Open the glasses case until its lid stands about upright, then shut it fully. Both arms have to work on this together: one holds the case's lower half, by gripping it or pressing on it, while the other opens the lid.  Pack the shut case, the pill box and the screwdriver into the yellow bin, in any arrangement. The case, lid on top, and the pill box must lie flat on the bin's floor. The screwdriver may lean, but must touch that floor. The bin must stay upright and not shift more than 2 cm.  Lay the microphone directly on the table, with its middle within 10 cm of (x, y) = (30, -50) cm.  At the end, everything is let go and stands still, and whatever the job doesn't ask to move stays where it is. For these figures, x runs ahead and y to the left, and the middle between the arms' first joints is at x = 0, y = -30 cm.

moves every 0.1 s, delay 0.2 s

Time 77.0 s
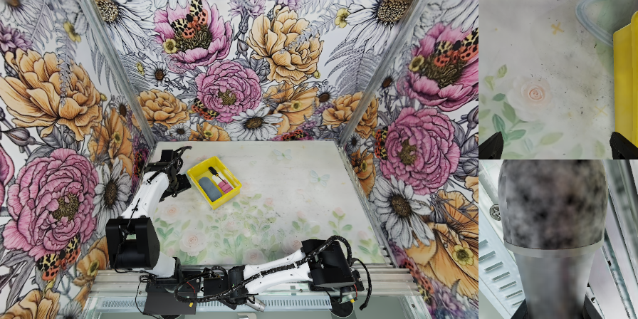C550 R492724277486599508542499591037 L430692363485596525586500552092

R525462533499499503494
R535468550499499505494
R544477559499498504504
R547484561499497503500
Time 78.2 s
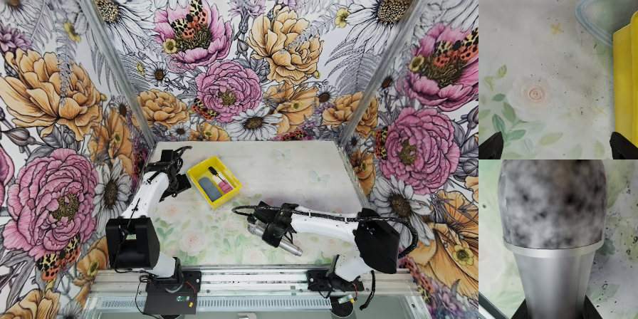C550 R535716325491599508550498587037 L430692363485596525586500552092

R542490558501489505500
R535490553501489505500
R529489549501489505500
R516493534501489505500
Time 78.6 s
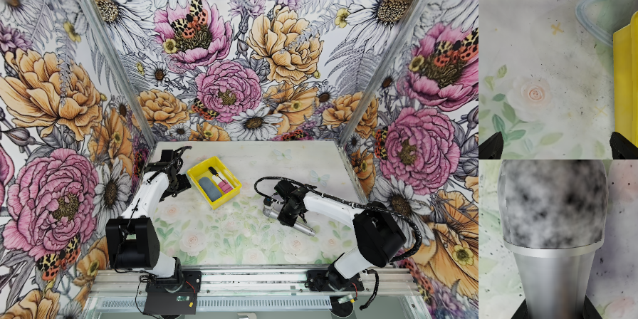C550 R552716344491599507550499587037 L430692363485596525586500552092

R507498523501490505500
R499509510500492505500
R495517506500494506500
R493517504501495506500
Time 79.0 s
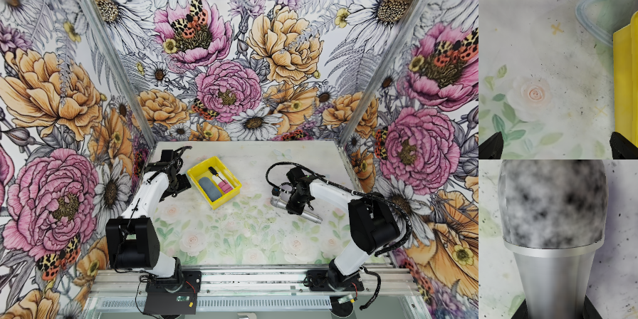C550 R560717354490599507547498588037 L430692363485596525586500552092

R494515503501497505500
R494506504501498505500
R495501504501498505500
R497500501500498504500
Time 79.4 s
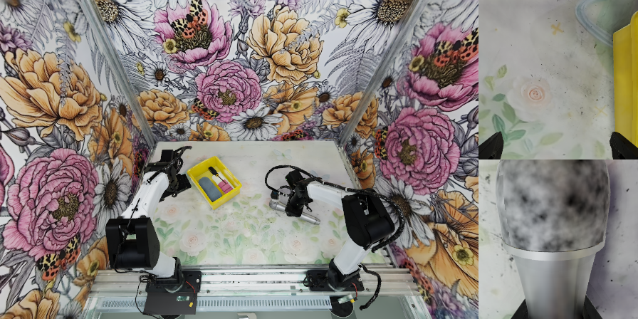C550 R560723355489599506543499590037 L430692363485596525586500552092

R498500499499498503500
R498499498498499503500
R499499498498499503500
R499499498498499503500
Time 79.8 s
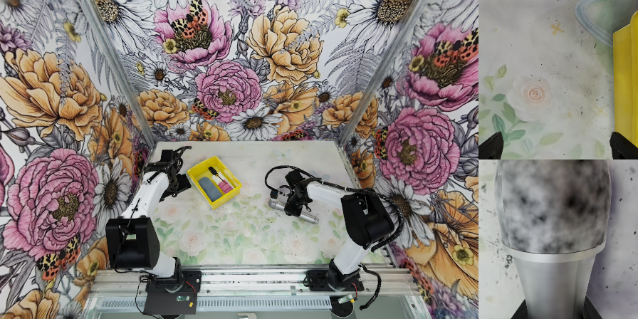C550 R559723356488599508542498591037 L430692363485596525586500552092

R498499498
R498499498
R497499499
R498499500
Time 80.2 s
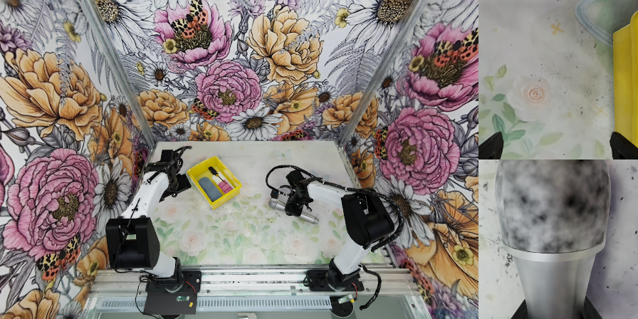C550 R559723356486599507541499591037 L430692363485596525586500552092

R498499500
R498499501
hold
hold
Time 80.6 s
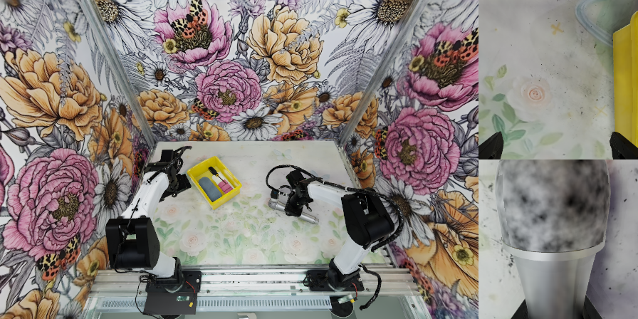C550 R559723355485599506541500591037 L430692363485596525586500552092

hold
R499499501501500500529
R500498501501500500529
R500498501501500499518
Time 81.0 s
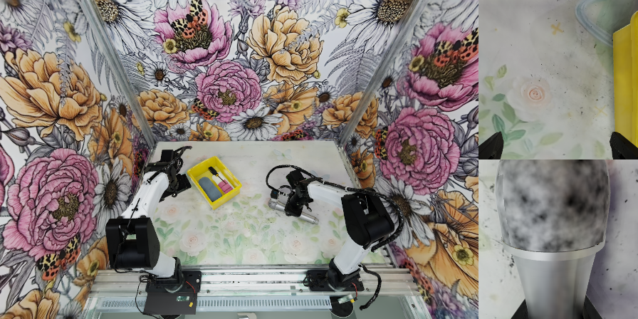C550 R559723355485599506541501591037 L430692363485596525586500552092

R501499501
R502494502
R502490502
R505477501501501499514
R509466498501501499514
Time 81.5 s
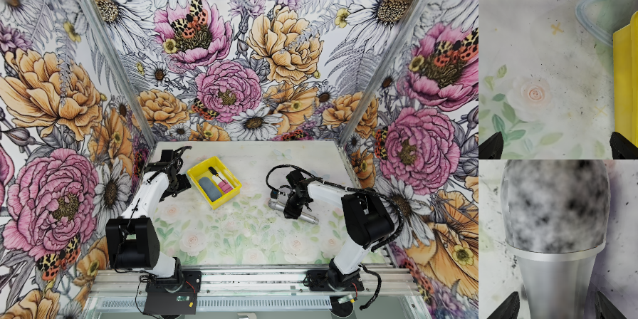C550 R558723355484599506541501591065 L430692363485596525586500552092

R512450496501500499522
R514440494501500499515
R512443492499499498508
R510451489498499497500
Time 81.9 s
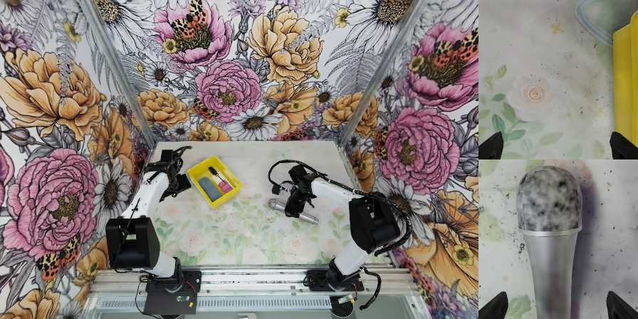C550 R559713357483598508542500591089 L430692363485596525586500552092

R508467487496499497500
R508478487496499497500
R508488489497499497500
R507492492498499497500
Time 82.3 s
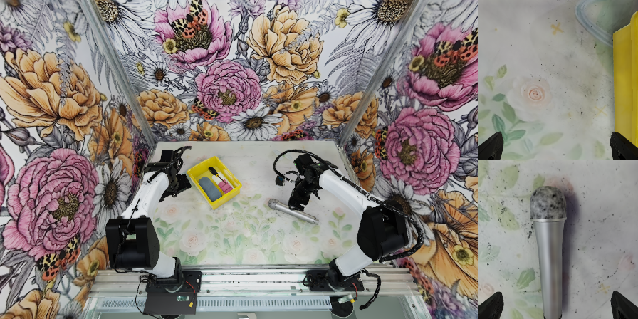C550 R560698357483598509542499591093 L430692363485596525586500552092

R506494495
R505494498
R504494499
R504494499
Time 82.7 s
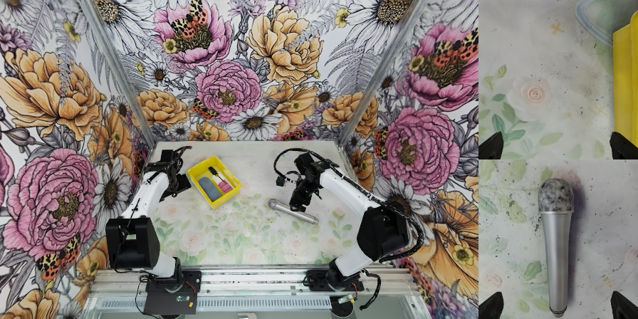C550 R561697355484599506542502591093 L430692363485596525586500552092

R504495500
R503496500
R502498500
hold
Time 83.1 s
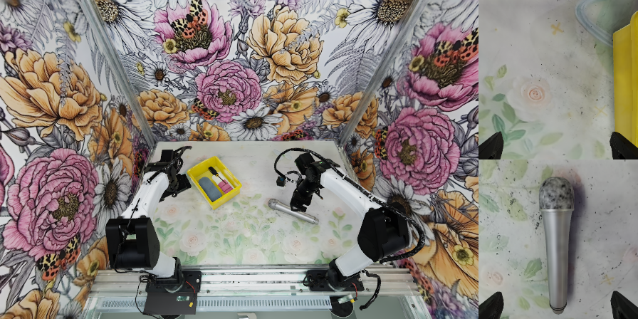C550 R561696354484599506541501591093 L430692363485596525586500552092

hold
hold
hold
hold
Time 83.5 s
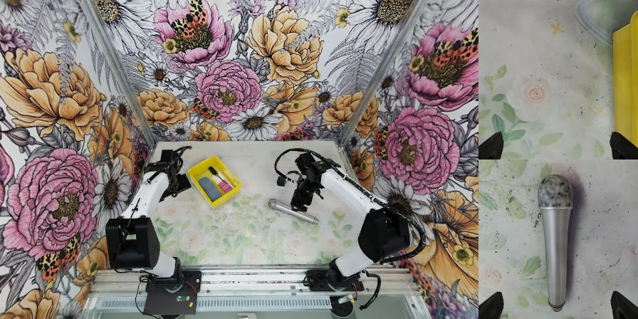C550 R562696354485599506541500591093 L430692363485596525586500552092

hold
hold
hold
hold
